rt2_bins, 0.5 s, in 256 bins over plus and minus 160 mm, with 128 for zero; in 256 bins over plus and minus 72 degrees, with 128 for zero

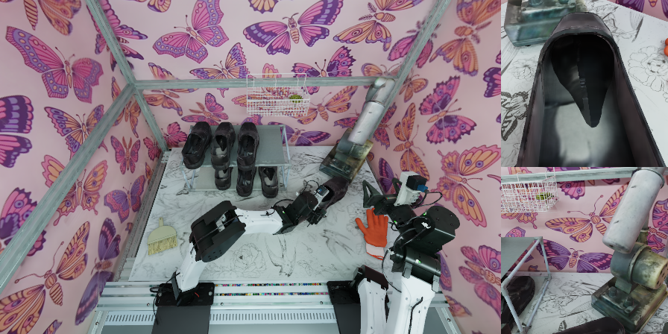R 233 -326 351, 99 10 -4, 10 -99 -4, 92. L 294 -197 127, 57 -68 -47, -78 -63 -3, 69. Camera -127 65 868, 64 0 -77, -1 -100 -1

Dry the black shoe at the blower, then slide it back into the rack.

0 128 128 128 128 128 128 0 145 111 170 134 132 132 178
